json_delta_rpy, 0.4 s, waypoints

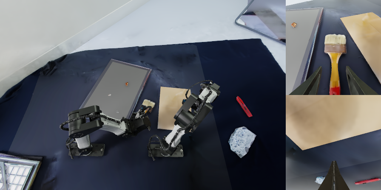R 218 -445 59, -4 -7 -100, 91 -41 -1, 0. L 211 -91 36, 76 -27 -59, -35 -94 -2, 59. Camera -187 -98 956, 52 0 -86, 1 -100 0

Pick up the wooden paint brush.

{"right": {"position": {"x": -1.5, "y": 1.5, "z": -32.8}, "rotation": {"roll": -0.1, "pitch": -0.2, "yaw": -0.4}}, "left": {"position": {"x": 0.2, "y": -1.1, "z": -18.0}, "rotation": {"roll": -0.5, "pitch": -0.2, "yaw": 0.5}, "grip": 0.61}}
